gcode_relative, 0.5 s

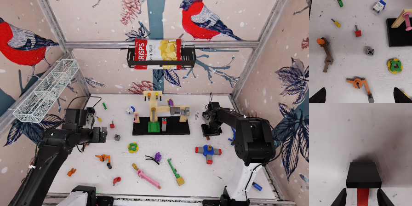R 373 -297 18, 14 2 -99, 14 -99 0, 41. L 250 294 211, 59 0 -81, 0 -100 0, 92. Camera -120 -6 802, 70 4 -72, 3 -100 -2

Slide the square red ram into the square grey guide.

T1 G91 G1 X0.0 Y0.0 Z0.5 A0.0 B0.0 C0.0 S39.9
